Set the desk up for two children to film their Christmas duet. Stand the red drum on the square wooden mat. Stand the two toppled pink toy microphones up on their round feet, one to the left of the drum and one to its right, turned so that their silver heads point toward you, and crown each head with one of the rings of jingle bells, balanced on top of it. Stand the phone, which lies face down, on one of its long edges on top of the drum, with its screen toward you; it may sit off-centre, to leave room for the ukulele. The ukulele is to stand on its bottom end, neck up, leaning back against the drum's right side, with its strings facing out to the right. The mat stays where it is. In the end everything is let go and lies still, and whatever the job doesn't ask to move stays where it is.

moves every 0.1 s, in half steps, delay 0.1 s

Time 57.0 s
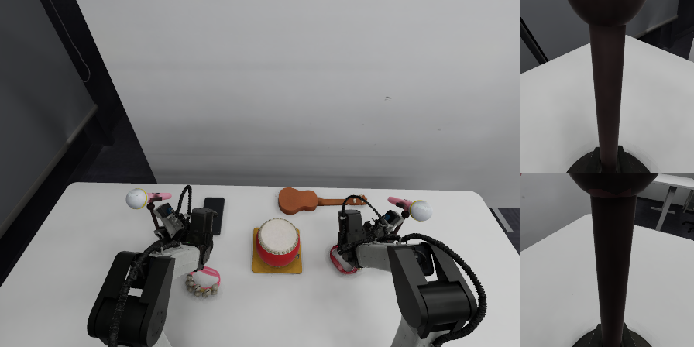C547 R605683357592523532535490407011 L420682357414529542549520585011

R489462518532506496490 L514476509550480506490
R491460518528504498490 L517476513550480506490
R491462516528504496490 L517476513548482505490
R491464514524504497490 L515470511544486503490
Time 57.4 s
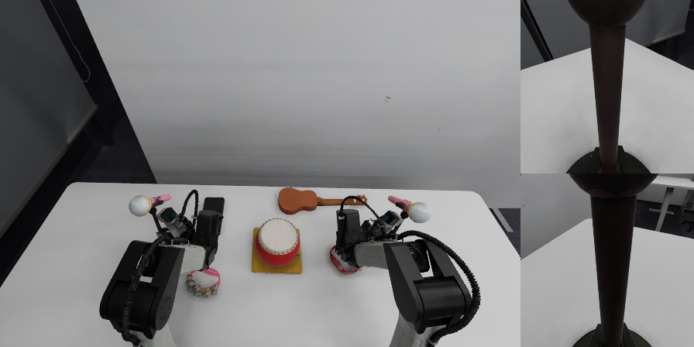C547 R605683357592520532534494406011 L421684358411522539542513590011

R493466514522504498490 L512466508537490503490
R496474511516504499490 L510468508531492502490
R499482506512502500490 L512472508529494502490
R500490502506502501490 L512474508527496501490
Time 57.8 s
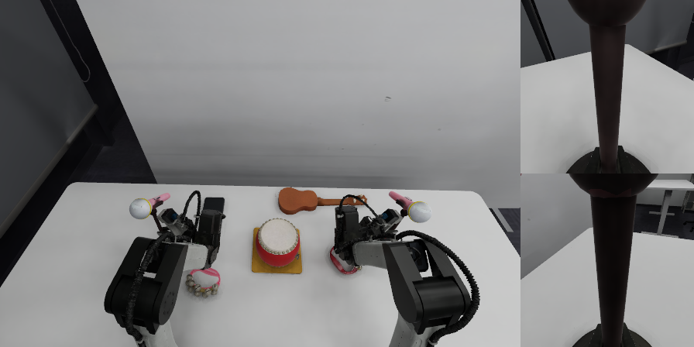C547 R604679359593516532532502405011 L421683358409519537539508592011

L509478506523496501490
L505484505516496501490
L501490504512498500490
L501496504506500499490
